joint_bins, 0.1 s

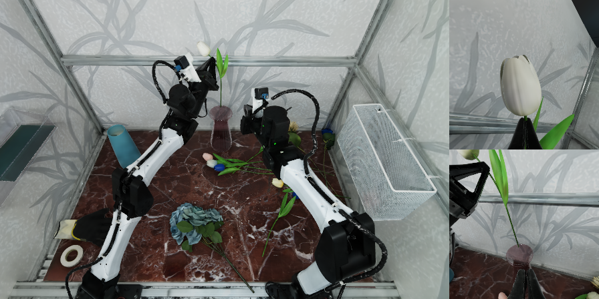R joints 20 89 79 5 0 4, 483 -136 375, 94 33 -10, 32 -94 -8, 0. L joints -29 142 145 26 -4 -24, 601 -20 473, 80 -37 48, -57 -72 39, 2. Camera -115 -63 885, 64 0 -77, 0 -100 0

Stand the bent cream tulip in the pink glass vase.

128 128 128 128 128 128 0 128 130 128 125 126 129 0
